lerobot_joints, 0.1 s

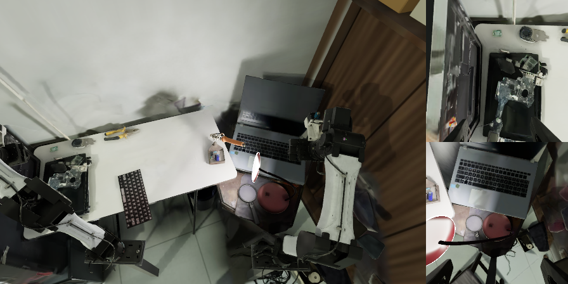R joints -13 77 98 -84 -7 -11, 277 -350 301, 46 2 -89, 0 -100 -3, 95. L joints 60 99 108 -73 15 33, 237 632 259, 43 24 -87, 40 -91 -5, 66. Camera -143 -48 948, 57 1 -82, 3 -100 1
{"right_j1.pos": -12.8, "right_j2.pos": 77.3, "right_j3.pos": 98.3, "right_j4.pos": -84.1, "right_j5.pos": -7.0, "right_j6.pos": -10.7, "right_grip.pos": 100, "left_j1.pos": 60.1, "left_j2.pos": 99.2, "left_j3.pos": 108.2, "left_j4.pos": -73.2, "left_j5.pos": 14.8, "left_j6.pos": 33.5, "left_grip.pos": 70}

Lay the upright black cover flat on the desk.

{"right_j1.pos": -12.8, "right_j2.pos": 77.3, "right_j3.pos": 98.3, "right_j4.pos": -84.1, "right_j5.pos": -7.0, "right_j6.pos": -10.7, "right_grip.pos": 100, "left_j1.pos": 65.8, "left_j2.pos": 104.0, "left_j3.pos": 117.6, "left_j4.pos": -72.3, "left_j5.pos": 22.3, "left_j6.pos": 39.5, "left_grip.pos": 70}
